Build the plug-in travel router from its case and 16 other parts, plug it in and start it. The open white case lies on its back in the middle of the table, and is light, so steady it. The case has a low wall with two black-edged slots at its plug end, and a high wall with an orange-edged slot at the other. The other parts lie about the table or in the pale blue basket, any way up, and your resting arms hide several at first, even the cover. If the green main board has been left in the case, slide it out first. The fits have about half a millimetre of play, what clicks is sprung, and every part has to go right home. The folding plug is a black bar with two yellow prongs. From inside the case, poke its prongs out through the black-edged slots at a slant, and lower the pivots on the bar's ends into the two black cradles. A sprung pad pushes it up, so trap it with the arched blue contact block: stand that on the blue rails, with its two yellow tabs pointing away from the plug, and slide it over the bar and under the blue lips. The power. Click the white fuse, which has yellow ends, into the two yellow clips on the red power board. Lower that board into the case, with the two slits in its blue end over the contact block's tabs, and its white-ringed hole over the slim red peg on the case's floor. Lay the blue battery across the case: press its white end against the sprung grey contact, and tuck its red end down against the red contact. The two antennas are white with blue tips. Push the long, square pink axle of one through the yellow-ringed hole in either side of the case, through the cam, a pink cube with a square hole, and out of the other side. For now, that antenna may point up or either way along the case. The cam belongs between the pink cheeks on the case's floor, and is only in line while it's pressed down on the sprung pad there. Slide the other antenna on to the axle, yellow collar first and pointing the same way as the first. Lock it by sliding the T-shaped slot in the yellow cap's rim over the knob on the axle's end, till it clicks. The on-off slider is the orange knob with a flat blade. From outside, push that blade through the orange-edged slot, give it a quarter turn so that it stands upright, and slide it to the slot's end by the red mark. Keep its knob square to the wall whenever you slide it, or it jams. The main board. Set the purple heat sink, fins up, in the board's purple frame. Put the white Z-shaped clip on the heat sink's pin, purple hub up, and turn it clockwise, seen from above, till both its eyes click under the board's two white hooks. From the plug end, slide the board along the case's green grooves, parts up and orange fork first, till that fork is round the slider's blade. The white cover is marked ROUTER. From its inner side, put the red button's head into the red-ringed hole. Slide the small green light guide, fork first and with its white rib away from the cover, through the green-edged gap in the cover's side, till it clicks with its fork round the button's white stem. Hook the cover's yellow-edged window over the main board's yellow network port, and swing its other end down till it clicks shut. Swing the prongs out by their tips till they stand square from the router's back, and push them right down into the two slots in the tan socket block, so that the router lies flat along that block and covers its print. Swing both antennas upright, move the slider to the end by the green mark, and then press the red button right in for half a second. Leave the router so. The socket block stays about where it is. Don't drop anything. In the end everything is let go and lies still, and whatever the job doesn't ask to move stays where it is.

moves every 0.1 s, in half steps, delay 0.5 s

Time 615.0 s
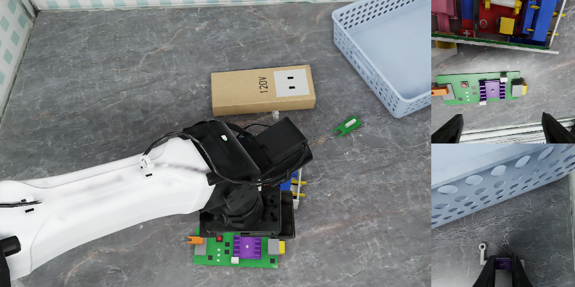C561 R617676357497581559600500505018 L499657295513599500599487494088

R497450472498500500500 L462446504487552489500
R495424472 L466456506489556487500
R481404485502494500500 L472474499489554487500
R468402494500488500500 L478482497491550484500
